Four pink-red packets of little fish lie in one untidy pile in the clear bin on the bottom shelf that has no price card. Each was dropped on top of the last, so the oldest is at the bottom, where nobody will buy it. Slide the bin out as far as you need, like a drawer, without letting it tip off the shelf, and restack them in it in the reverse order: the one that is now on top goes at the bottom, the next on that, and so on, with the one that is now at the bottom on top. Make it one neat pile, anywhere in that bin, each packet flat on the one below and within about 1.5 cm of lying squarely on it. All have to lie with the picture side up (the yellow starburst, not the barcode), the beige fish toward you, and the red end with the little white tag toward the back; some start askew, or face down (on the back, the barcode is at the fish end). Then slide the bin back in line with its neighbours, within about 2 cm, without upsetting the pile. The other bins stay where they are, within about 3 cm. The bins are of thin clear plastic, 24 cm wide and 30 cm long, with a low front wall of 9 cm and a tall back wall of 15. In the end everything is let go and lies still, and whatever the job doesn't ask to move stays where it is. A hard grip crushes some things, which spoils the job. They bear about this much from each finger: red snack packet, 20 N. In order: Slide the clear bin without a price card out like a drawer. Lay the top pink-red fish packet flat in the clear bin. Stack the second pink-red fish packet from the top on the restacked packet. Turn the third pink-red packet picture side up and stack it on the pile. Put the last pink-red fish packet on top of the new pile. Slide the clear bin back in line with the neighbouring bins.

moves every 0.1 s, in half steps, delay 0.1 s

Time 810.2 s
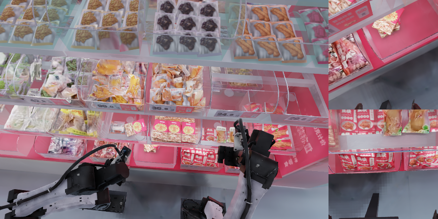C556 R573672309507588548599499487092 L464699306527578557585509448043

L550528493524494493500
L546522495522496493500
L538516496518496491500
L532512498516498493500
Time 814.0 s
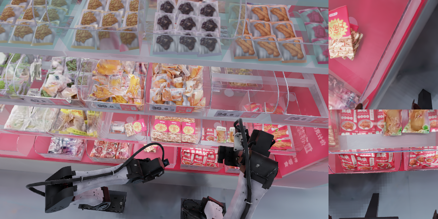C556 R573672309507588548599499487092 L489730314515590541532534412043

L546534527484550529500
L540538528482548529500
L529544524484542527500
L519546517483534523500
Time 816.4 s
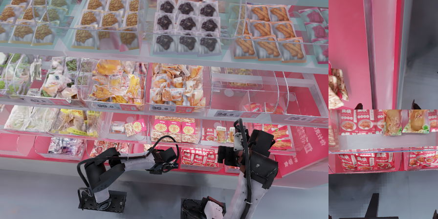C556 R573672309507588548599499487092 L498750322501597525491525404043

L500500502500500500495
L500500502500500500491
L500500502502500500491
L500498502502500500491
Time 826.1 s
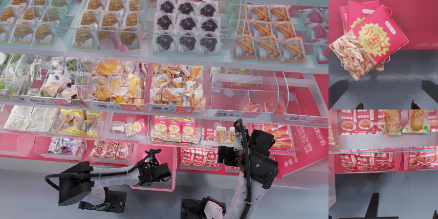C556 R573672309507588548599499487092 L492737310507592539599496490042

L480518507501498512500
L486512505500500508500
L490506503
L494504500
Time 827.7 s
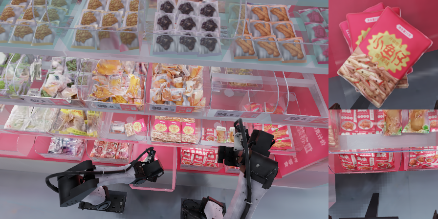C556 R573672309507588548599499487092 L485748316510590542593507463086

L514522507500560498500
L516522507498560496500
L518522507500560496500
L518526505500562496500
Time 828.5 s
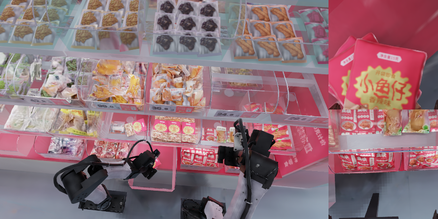C556 R573672309507588548599499487092 L488756325532587537567507426086

L516510499498520494500
L518508501498512494500
L516508503498508492500
L514508503498506494500
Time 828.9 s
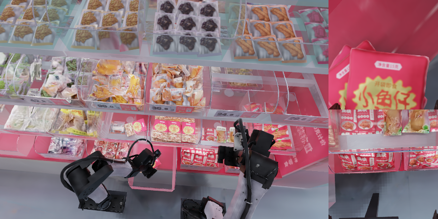C556 R573672309507588548599499487092 L489758326535587536561508421086

L514506507498506492500
L514508505498506492500
L514504501496506492500
L514502495496506494500
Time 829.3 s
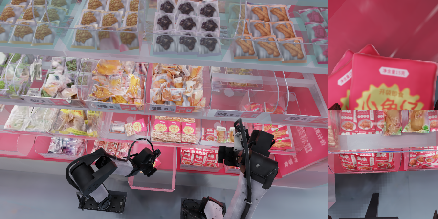C556 R573672309507588548599499487092 L489760328536586536561508421086

L514498493496506494500
L512498493496504494500
L514498493496504494500
L512498493496504494500
L512498493496504494500
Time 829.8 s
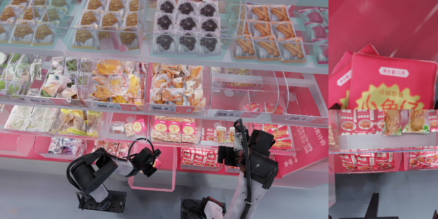C556 R573672309507588548599499487092 L489760328537586536560508420086

L512498495496504494500
L510498495
L508498498
L506498498
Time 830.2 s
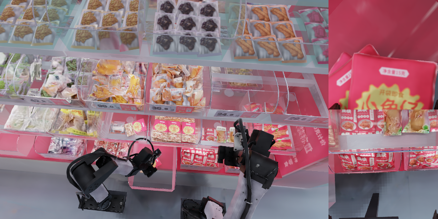C556 R573672309507588548599499487092 L490760328539586534559505420086

L506498500
L504498500
hold
hold
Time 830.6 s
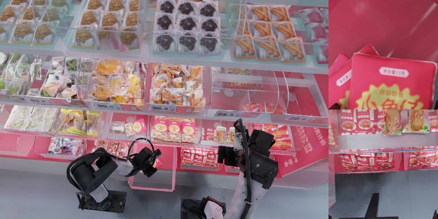C556 R573672309507588548599499487092 L490760328540586533559504419086

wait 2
L502500502502500500495
L500500502502500502495
L500500502500498502495
L498500502500498502495
L496500502500498502495
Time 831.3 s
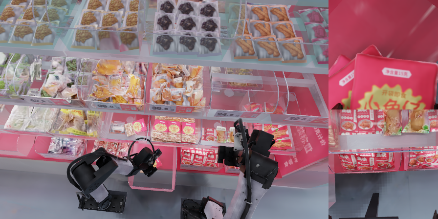C556 R573672309507588548599499487092 L491760328540585533559504419081

L496500502500498502495
L496502500500498502495
L496502500500498502495
L496502500500498502495
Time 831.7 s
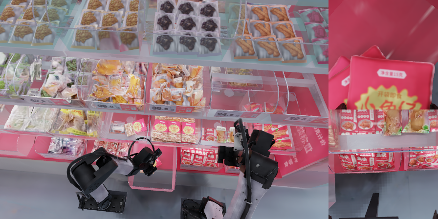C556 R573672309507588548599499487092 L491760328540585533559504419074

L496500502502498502495
L496502502500498502495
L496502502500498500495
L498500500500500500508
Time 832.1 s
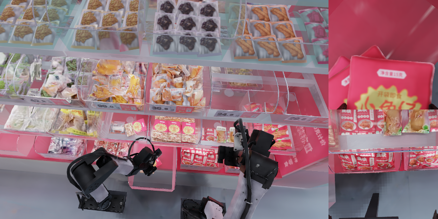C556 R573672309507588548599499487092 L491760328540585533559504419072

L504486500504500498500
L510470501506500494500
L517460487504494492500
L527450474503488490500
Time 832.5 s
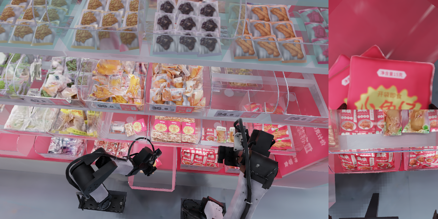C556 R573672309507588548599499487092 L491759327539586533559504419072

L532460472499474490500
L531472480493460490500
L534478492493450488500
L540478500493444484500
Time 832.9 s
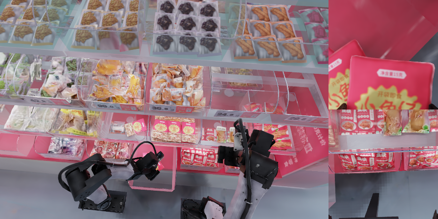C556 R573672309507588548599499487092 L494756321537587533566501425072

L540482500493442484500
L538488498491442484500
L536488498491442486500
L534488498491444486500
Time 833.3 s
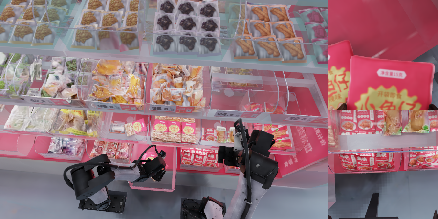C556 R573672309507588548599499487092 L500754318532587537582494443072

L526488503495458488500
L524488501497462488500
L520490499497466490500
L522492497498466492500
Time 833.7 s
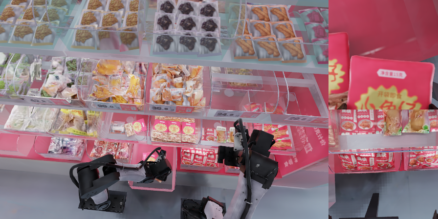C556 R573672309507588548599499487092 L504754317526588539592489462072

L518492501500472492500
L518492499498472494500
L516494495496472496500
L520494493496468496500
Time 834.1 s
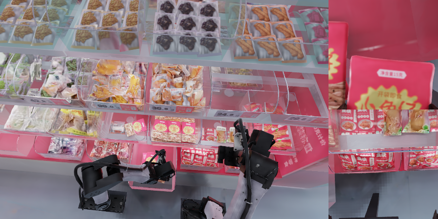C556 R573672309507588547599499487092 L505754315521590539596488475072

L518494497500474494500
L514492503502482494500
L508492506504490494500
L506492506504494496500
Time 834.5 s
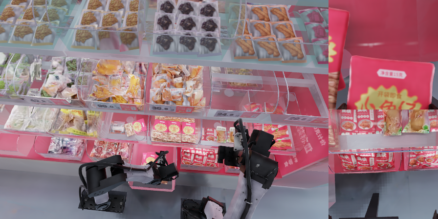C556 R573672309507588547599499487092 L507755314518591538598487486072

L506492506504498498500
L506492506
L506492506
L504494504
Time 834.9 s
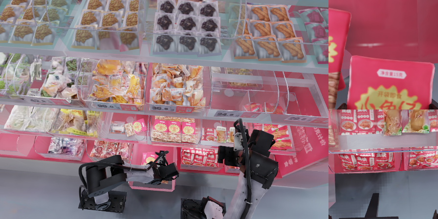C556 R573672309507588547599499487092 L507754314518590539598486487072

L504496502
L504496500
L504498500
hold
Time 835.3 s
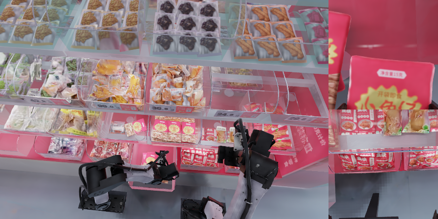C556 R573672309507588547599499487092 L507754315518590540598486487072

hold
L496514496502498500500
L492526494502498502500
L483538491502498506500
L471542490501498510500
L471542492501498510500
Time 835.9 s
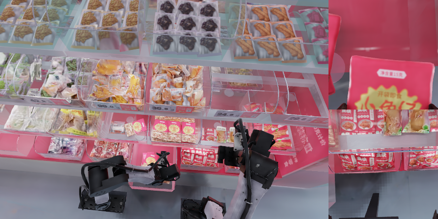C556 R573672309507588547599499487092 L509755315520589542598484487072

L478536493500498506500
L480536493502498506500
L478536493502498506500
L478536493502498506500
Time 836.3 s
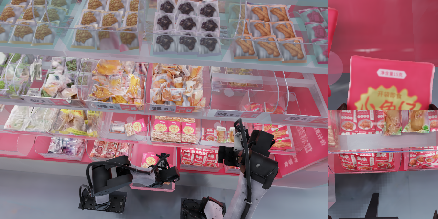C556 R573672309507588547599499487092 L510758314520588544598484487072

L478536493
L478530493
L477526491498498506500
L478520493
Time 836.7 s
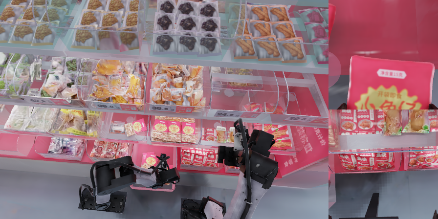C556 R573672309507588547599499487092 L510761314520587545598484488072

L478520493
L478520493498500506500
L478520493498500506500
L482516493498500506500
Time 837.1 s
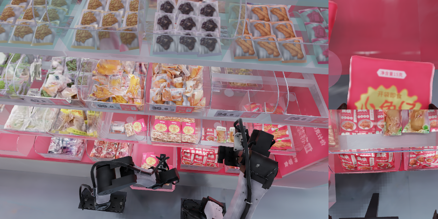C556 R573672309507588547599499487092 L509762314520587545598484488072

L490508497
L496502498
hold
hold
L498500500500500500514
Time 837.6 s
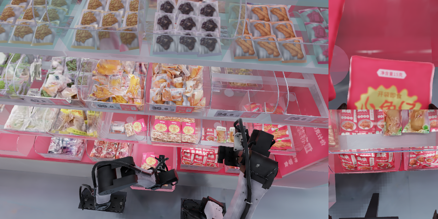C556 R573672309507588547599499487092 L507763313518588545598486488072

L500500500500500500508
hold
hold
hold
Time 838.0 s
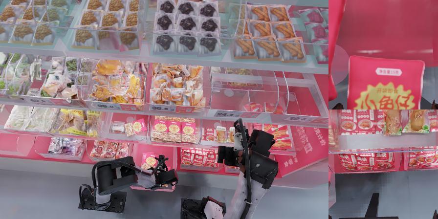C556 R573672309507588547599499487092 L507763313518588545598486488081

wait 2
L506488502500500496500
L512476503502500494500
L514460505502500492500
L514442507503500490500
L508422508509498489500
L498414508516496491500
